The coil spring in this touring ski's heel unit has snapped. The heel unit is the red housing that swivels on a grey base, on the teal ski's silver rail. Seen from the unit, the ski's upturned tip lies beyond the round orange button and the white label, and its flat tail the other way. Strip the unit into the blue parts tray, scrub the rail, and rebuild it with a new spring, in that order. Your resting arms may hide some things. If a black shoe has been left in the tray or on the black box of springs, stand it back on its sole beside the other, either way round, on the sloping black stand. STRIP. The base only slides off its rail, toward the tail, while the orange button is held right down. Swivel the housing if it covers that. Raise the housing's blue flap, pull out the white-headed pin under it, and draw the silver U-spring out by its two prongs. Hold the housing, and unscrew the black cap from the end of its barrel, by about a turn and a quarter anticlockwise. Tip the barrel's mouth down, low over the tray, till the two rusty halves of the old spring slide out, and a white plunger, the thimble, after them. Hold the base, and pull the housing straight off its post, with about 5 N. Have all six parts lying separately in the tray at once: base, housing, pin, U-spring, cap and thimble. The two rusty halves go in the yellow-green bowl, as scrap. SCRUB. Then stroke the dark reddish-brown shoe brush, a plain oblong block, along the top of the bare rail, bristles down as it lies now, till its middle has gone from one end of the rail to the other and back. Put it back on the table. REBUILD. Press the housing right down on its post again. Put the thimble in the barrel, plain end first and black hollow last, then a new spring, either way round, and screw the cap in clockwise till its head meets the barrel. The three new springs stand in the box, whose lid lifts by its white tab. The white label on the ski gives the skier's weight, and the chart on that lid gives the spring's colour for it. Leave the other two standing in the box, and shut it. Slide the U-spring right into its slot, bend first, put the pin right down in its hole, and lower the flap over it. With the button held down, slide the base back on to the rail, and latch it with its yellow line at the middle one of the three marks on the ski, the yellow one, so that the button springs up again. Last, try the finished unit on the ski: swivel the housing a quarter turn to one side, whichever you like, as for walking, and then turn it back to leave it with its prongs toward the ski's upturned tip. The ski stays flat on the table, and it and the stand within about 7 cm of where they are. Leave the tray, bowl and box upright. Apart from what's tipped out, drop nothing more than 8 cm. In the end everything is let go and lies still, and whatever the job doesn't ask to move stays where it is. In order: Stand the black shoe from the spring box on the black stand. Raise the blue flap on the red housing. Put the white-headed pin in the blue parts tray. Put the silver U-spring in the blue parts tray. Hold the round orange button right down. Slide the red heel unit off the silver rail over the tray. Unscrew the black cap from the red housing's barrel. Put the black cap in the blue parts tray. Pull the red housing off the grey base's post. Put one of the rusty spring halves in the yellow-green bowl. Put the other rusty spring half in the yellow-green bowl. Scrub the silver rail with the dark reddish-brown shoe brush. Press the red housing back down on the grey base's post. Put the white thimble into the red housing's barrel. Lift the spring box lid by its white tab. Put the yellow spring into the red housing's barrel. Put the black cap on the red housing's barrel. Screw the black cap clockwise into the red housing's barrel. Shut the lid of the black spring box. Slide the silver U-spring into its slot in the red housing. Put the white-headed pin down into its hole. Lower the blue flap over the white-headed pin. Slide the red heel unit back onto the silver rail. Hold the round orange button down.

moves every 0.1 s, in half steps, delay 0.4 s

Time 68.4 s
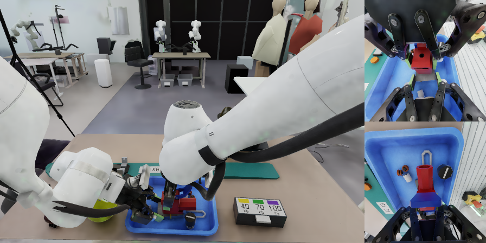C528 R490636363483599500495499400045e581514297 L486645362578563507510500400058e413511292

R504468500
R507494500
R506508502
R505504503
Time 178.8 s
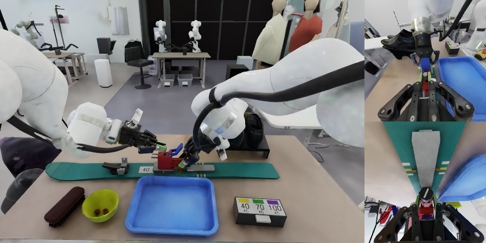C528 R500637412440580498503500400037e576527318 L485617412593536502503500400013e417521315

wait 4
L497506501
L493512503499500497490
L494518501
L498518503
L502520504
L501524503
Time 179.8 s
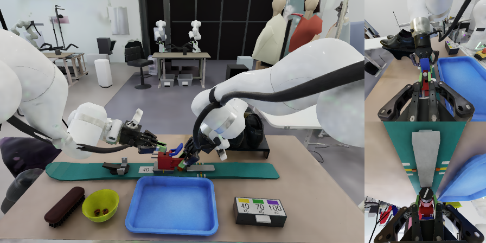C528 R500637412440580498503500400037e576527318 L485618411593536502502500400013e417521315

L502518501
L502506501
L501502503500500500515
L501504503500500500515
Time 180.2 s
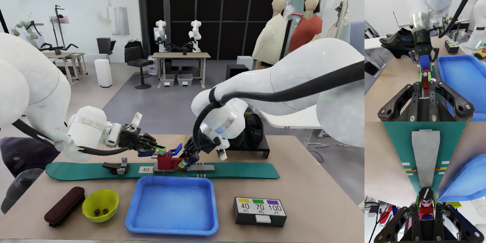C528 R500637412440580498503500400037e576527318 L484621412593535502502500400013e418522317

L501504503500500500515
L500502500500500500508
L500500500
hold
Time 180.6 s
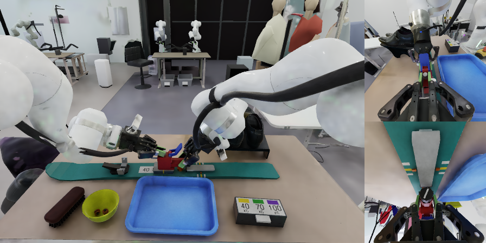C528 R500637412440580498503500400037e576527318 L485623412594535502502500400017e418523318

hold
R500500500500500500514 L487482501
R500500500500500500512 L476464501
R507482500500500500512 L443468497500500512472
R517466499500500500506 L422486492498502522472
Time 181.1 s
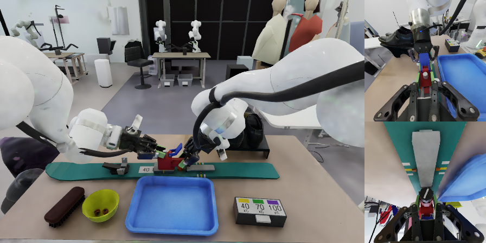C528 R500637412440580498503500400037e576526318 L485623412594535502502500400028e418523318

R525454497 L411514495498502529474
R527458496 L415528495499502528483
R517474496500500496460 L415542495499500528492
R509484497500500493460 L416538494499500528500
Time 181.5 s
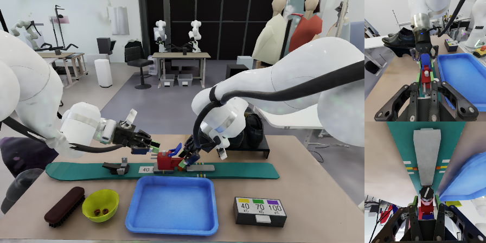C528 R500634413439580498503500400049e577526317 L477618412592540502502500400021e415520315

R503488495499502490460 L450518496499500516500
R504484498501502491463 L488504497
R506482499500500493472 L506500499
R508484498500500493481
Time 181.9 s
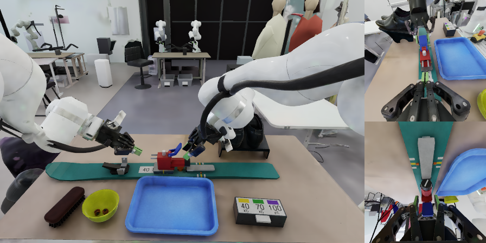C528 R504626413440580498503500400042e580522314 L458624412582558501501500400000e411518313

R489478498500500486490
R471468498501500479500
R457464496500500471500
R464470501500502467500
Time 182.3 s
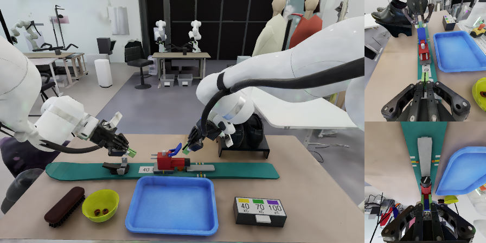C528 R505622412444583499502500400006e580521312 L454625411579561501501500400000e410518312

R462478504499502464500
R453484503500500462500
R450498504499500464500
R449508505500500467500
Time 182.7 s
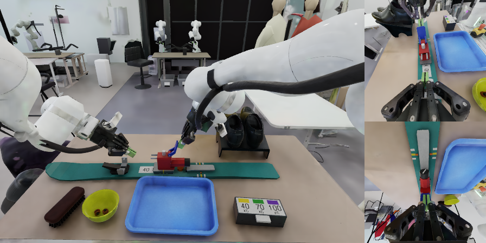C528 R499615411458591499502500400000e577521310 L454625411579561501501500400000e410518312

R456524505501500469500
R461534506502500468500
R475534505502500478500
R484530506501500487500
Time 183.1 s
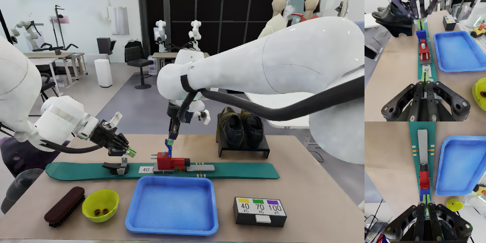C528 R489613411481598499502499400000e568528313 L454625411579561501501500400000e410518312

R500512504
R502508501
R497496501500500507540
R494484501499500516540
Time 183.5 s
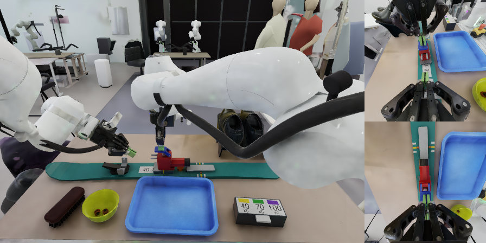C528 R482619411499600500502500400000e557540318 L454625411579561501501500400000e410518312

R497486501500500512540
R501496498501500503540
R495510497501500498540
R497508501500500500537
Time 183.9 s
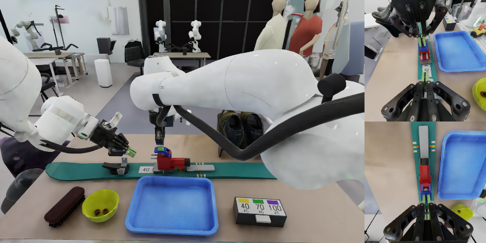C528 R481618412497600500502500400007e557540318 L454625411579561501501500400000e410518312

R503502502500500500529
R502502501500500500520
R498502499500500500512
hold
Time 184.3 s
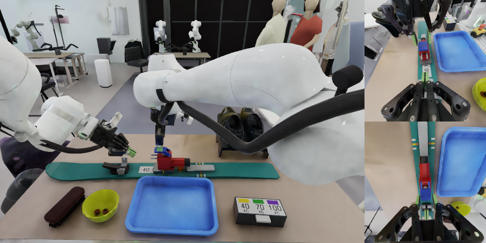C528 R481617411493600499502500400040e558538317 L454625411579561501501500400000e410518312

hold
hold
R500528500
R500552500
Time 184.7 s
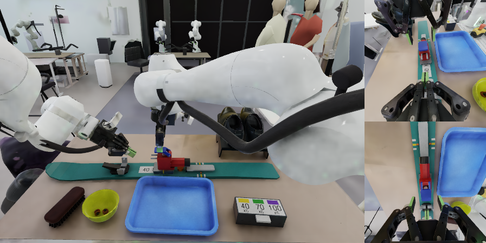C528 R481617412493600499502500400065e559538318 L454625411579561501501500400000e410518312

R500570500501500498500
R497564501
R498546499
R500536500
R500518500
